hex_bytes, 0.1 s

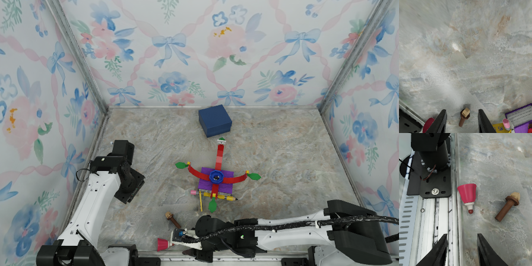R -44 805 175, -71 71 4, 6 0 100, 36. L -228 757 338, 1 99 16, 52 -14 84, 38. Camera 881, 0 78 62, 100 0 0

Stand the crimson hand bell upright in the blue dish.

7B782885381F8097CD9C9800800800800800800950
